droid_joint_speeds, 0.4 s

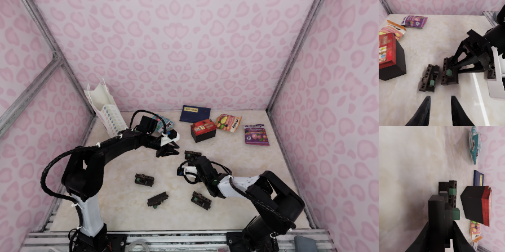R joints 40 89 32 17 15 -61, 324 -93 57, 74 27 -62, 66 -7 75, 30. L joints -23 112 80 -26 51 50, 364 3 128, -1 -84 -54, -100 0 2, 31. Camera -121 -61 880, 65 0 -76, -1 -100 -1

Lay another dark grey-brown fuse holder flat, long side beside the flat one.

[0.00, 0.03, -0.03, 0.03, -0.01, -0.01, 0.56, 0.00, 0.00, 0.00, 0.00, 0.00, 0.00, 0.66]
